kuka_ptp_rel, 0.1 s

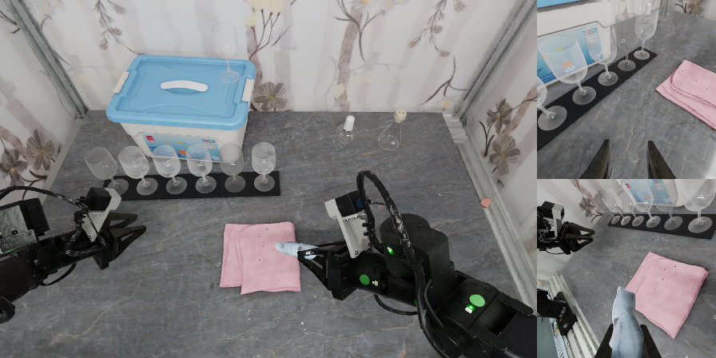R joints 39 54 33 -9 -18 27, 213 -62 188, 43 76 -48, 55 -65 -53, 21. L joints 22 77 31 -8 58 49, 303 278 114, 61 -66 -43, -73 -68 2, 33. Camera -6 -2 712, 58 2 -81, 2 -100 -1

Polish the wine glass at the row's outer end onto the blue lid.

R: PTP_REL {A1 0.51, A2 -0.84, A3 1.30, A4 -2.36, A5 1.11, A6 4.98}
R: GRIP(0.0)
L: PTP_REL {A1 1.27, A2 0.72, A3 -1.71, A4 5.79, A5 -1.11, A6 -3.51}
